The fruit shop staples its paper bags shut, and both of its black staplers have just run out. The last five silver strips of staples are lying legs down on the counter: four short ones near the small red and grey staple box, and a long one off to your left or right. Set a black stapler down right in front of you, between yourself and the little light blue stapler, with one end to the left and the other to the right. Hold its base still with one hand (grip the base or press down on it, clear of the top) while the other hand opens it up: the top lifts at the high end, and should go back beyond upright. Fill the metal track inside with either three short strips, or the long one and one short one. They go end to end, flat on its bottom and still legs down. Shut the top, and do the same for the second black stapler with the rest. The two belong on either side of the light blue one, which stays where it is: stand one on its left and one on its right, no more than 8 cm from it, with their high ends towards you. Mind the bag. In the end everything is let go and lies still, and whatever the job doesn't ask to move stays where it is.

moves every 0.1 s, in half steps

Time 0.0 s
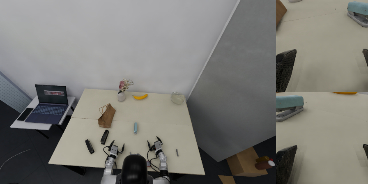C547 R535759350463517591592492538081e546741264 L465755341527519594596507471082e453741251

L513506475500500500474
L525512447500500500474
L531510444502500500485
L512492442506498501500
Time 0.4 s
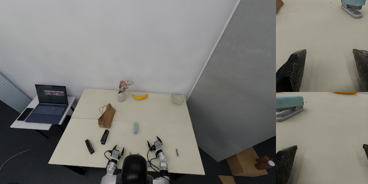C547 R535759350463517591592492538081e546741264 L468758333526521594596506472057e455739245

L490486437506496501500
L487484452
L475476460506496499500
L459476456506492499500
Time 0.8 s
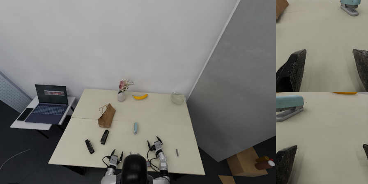C547 R535759350463517591592492538081e546741264 L464756324523520595597508475057e455733236

L450478450503490497500
L443472457505486497500
L434470461505484497500
L427472459506482499500
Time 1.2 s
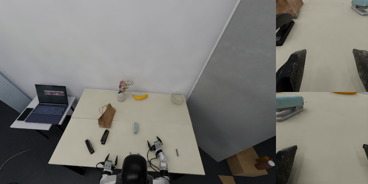C547 R535759350463517591592492538081e546741264 L455752316515518597598507483057e455727229

L446480471504486499500
L443482474502482500500
L432484472500476498500
L419480467500472498500
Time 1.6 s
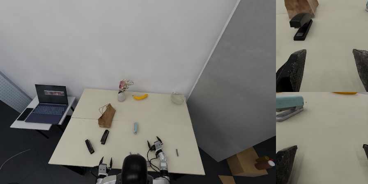C547 R535759350463517591592492538081e546741264 L445750311505517598600506494057e455723226

L414478472500466498500
L410482475495460497500
L433488482495468497500
L438494487491468496500
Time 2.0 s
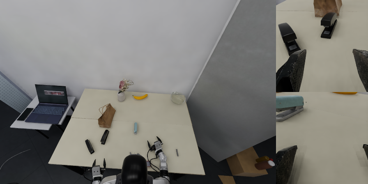C547 R535759350463517591592492538081e546741264 L433747308487518597599504513057e455721224

L434496490489462496500
L433500492485458495500
L439502495482460494500
L451506501482466494500
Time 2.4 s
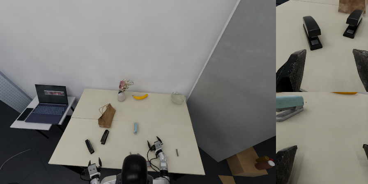C547 R535759350463517591592492538081e546741264 L423747308467526591594501534057e454722225

L458508505482468494500
L465512508482470492500
L469514507482472492500
L474516510481472490500
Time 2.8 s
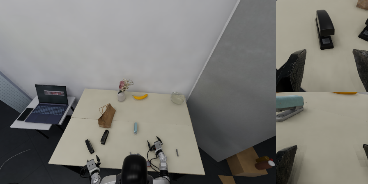C547 R535759350463517591592492538081e546741264 L418748310454536581587500549057e450726230

L476518511481472490500
L482526518481474490500e466532549
L484530522482478492500e468530552
L489526515486484493500
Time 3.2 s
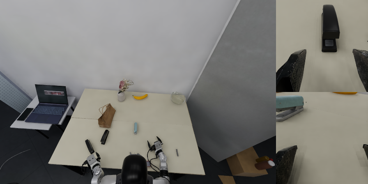C547 R535759350463517591592492538081e546741264 L416751316446544572580499560057e446732238

L495528507489488494500
L495522507491492498500
L499520513494494499500
L498518511494496499500
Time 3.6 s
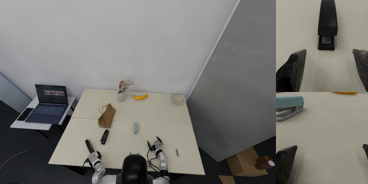C547 R535759350463517591592492538081e546741264 L417755318445549568577498563057e445735243

L496514509496496501500
L495512507496496501500
L493512508496496501500
L495512507496496501500
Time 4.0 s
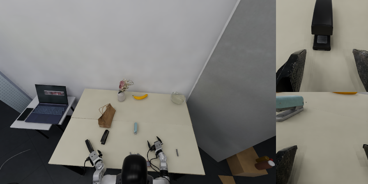C547 R535759350463517591592492538081e546741264 L417757320445550567577498564057e445737246

L495508503497496503500
L494504499
L493502497e490496500
L493500497e490496500
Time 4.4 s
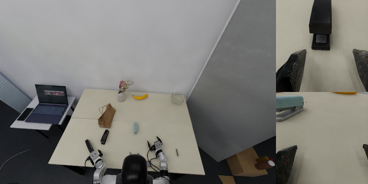C547 R535759350463517591592492538081e546741264 L417757321444550566576500565057e445737247

L494498499
L495500497
L493500495
L493500495
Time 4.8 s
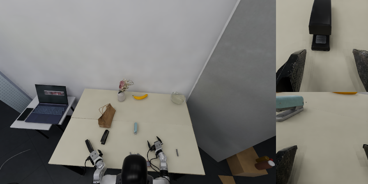C547 R535759350463517591592492538081e546741264 L417757321444550566576499565057e445737247

L493500497
L493500497
L493500497
L493500497
L493500497
L495498497
L495498497
L495498497
L495498497
L495498497
L496498499
L496498499
L496498499
L496498499
L496498499
L496498499
L496498499
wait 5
L497502503500500500495
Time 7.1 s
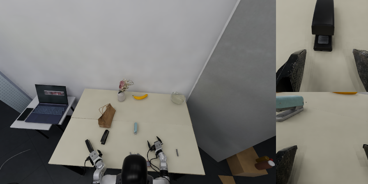C547 R535759350463517591592492538081e546741264 L416757321443550565576500565056e444737247

L492506508500502500495
L490508508
L490506510
L490506510500502500500
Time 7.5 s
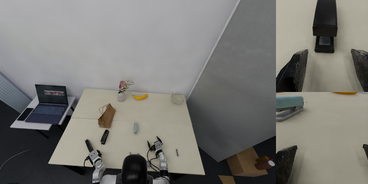C547 R535759350463517591592492538081e546741264 L415759322444551566576500565052e443736248

L490506510
L488506511500504500500
L488506511
L488504511
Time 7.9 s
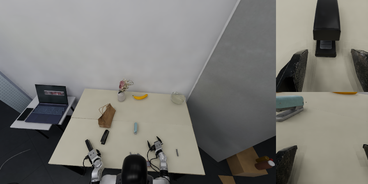C547 R535759350463517591592492538081e546741264 L413760323446551566577500563052e442736249

L490504510502502500500
L488504511
L486504511500504502500
L486504511
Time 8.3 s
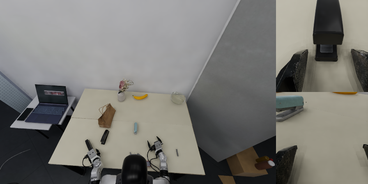C547 R535759350463517591592492538081e546741264 L411762325447551567579500562052e441736250

L486504511
L488504511502502502500
L488504511
L488506509500502502500
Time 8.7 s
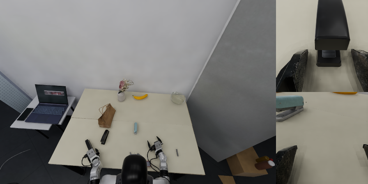C547 R535759350463517591592492538081e546741264 L410763326448551568579500561052e440736251

L490504508
L492508508
L493510508502502502500
L497512505
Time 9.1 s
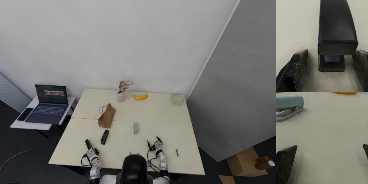C547 R535759350463517591592492538081e546741264 L408764327448550569580500560052e440736252

L500516502
L502516502
L500500500500500500500
L500500500
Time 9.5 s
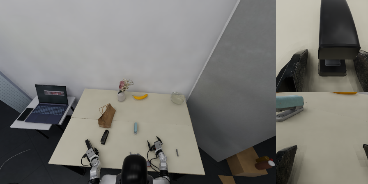C547 R535759350463517591592492538081e546741264 L408764328447548570580500560052e440736252

hold
hold
hold
R500500500500500500464 L500502500500500500460
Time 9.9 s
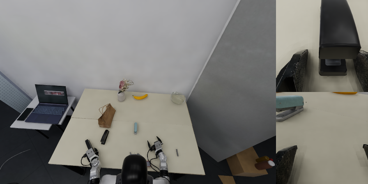C547 R535759350463517591592492538075e546741264 L407764327447548570580500560046e440736252

R500500500500500500464 L502502500500500500460
R500500500500500500477 L502502502500500500461
L502502502500500500469
L502502500500500500469
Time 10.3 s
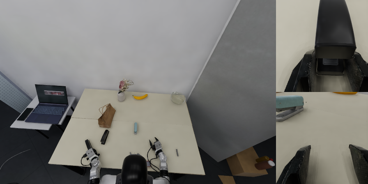C547 R535759350463517591592492538046e546741264 L407764327447548570580500560032e440736252

L502502502500500500469
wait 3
L502482502
L502460500
L512434497502508500490
L516412497506514501490
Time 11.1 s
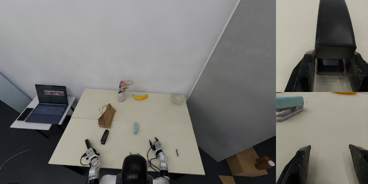C547 R535759350463517591592492538046e546741264 L409758327449550570581501558032e438735251

L516430499504512501490
L527440500504522499490
L536444498504534499490
L547444500504544501490
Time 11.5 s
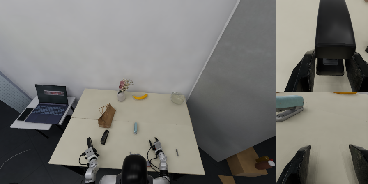C547 R535759350463517591592492538046e546741264 L414750325461551577589501545032e434730247

L552454503506546499490
L552464505506546499490
L550470505504546499490
L551472509506546501490
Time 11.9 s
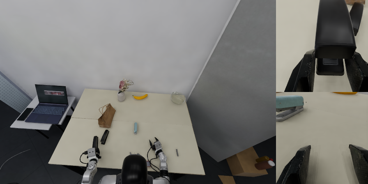C547 R535759350463517591592492538046e546741264 L423746325485551584598499518032e431724243

L549474508506546501490
L546480506507546503490
L546482506507546503490
L547486508505544503490
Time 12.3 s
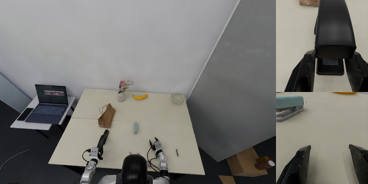C547 R535759350463517591592492538046e546741264 L433744326509550586599499490032e428719243

L548490506502544502490
L548494506502546502490
L546496504504546501490
L548500504504546501490
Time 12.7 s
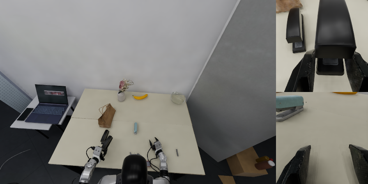C547 R535759350463517591592492538046e546741264 L442744326533551580593498463032e425717246

L550498505504546501490
L551500507502546502490
L551502507502544502490
L550504505502544500490
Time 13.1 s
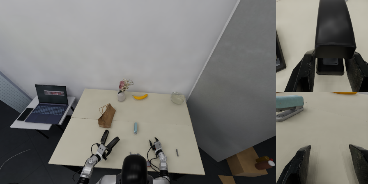C547 R535759350463517591592492538046e546741264 L451745327554551567579499438032e422716252

L552506503502546500490
L552508503502546500490
L552512503502546502490
R495496485493488497500 L554514502502546500490
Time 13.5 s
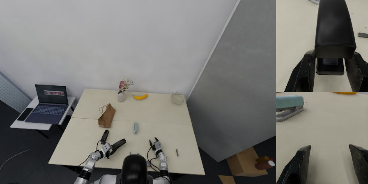C547 R535759350463518591592492539046e547741263 L461746327571550550558499419032e421717260

R489494470485476495500 L554516502502546502490
R479486462480468492500 L553518501500546500490
R469482464478466495500 L553520499500546502490
R464480467478464493500 L553522501500546502490
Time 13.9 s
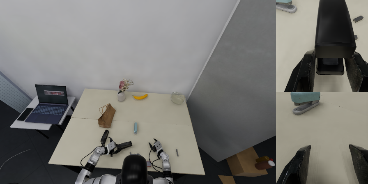C547 R532757344449530581583492555046e552739262 L472749328582550529533500406032e422720271

R462482467478464493500 L555524500500546502490
R460478468479464490500 L555526500500544502490
R460478468479464488500 L557530500498546502490
R460478468479464486500 L555536500500542502490
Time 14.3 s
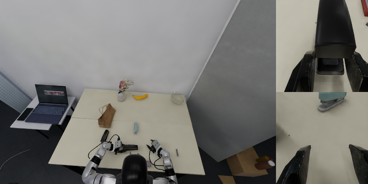C547 R525753339436542564568494573046e558735265 L483754328586550505506499400032e428724282

R460480468479466486500 L551542499500538502490
R460482468480466486500 L528544498500522502490
R462482467482466483500 L511538504502510500490
R464484467482466482500 L499528506
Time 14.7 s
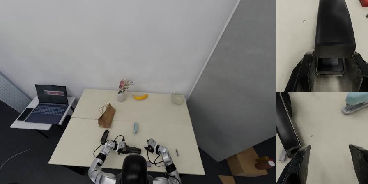C547 R518749335429554545551496586046e562731273 L488762327586551493493498400032e434728287

R464482469483466479500 L502518508
R464484469483466479500 L498512509
R467486470485468481500 L497508507
R481494480489480486500 L495508507
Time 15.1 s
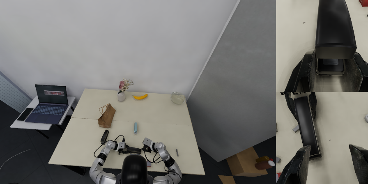C547 R510745330428565525531498595046e563725282 L488763327587548492491501400032e435729288

R484496485491484488500 L495508507
R487494488493484487500 L495508505
R486490491495484487500 L495508505
R492494492494488489500 L495508505
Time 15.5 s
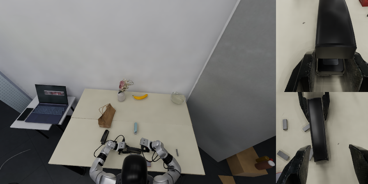C547 R507744327431571515520499598046e562722288 L488763327587549492491501400032e435729288

R493496495494490489500 L495508505
R491496498496488491500 L495508505
R490498500495488489500 L495508505
R488498503498488490500 L495508505
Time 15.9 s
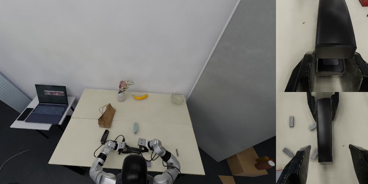C547 R505744326435575507511500599046e561719292 L488763327587549492491501400032e435729288

R491496504498492492500 L495508505
R497498507 L495508505
R502496510 L495508505
R505494511 L495508505499496504490
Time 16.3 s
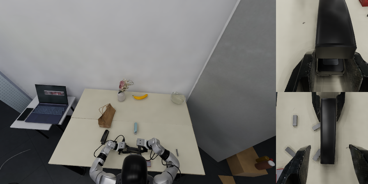C547 R504745325436577503507502600046e560718294 L488763327587549492491501400032e435729288

R503492512 L495508505
R503492512 L495508505
R503492512 L495508505
R503492512 L495508505
R503492512 L495508505
R503492512 L495508505
R503494512 L495508505
R503494512 L495508505
R502494510 L495508505
R502492510 L495508505
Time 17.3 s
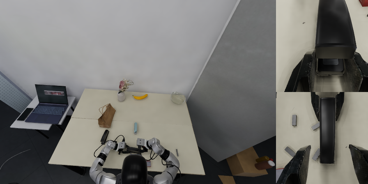C547 R504745325437577503508502600046e560718294 L488763327587549492491501400032e435729288

R502492510 L495508505
R502492510 L495508505
R502492510 L495508505
R502492510 L495508505
R502496508 L495508505
R501496506 L495508505
R501496506 L495508505
R501496506 L495508505
R501496506 L495508505
R501496506 L495508505
R501496506 L495508505
R501496506 L495508505
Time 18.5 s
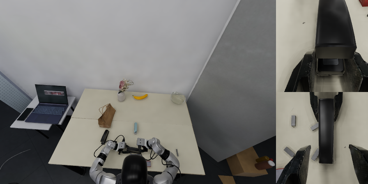C547 R504744326436577504508502600046e560718294 L488763327587549492491501400032e435729288

R501496506 L495508505
R501498504 L495508505
L495508505
L495508505
L495508505
R499494506 L497490505
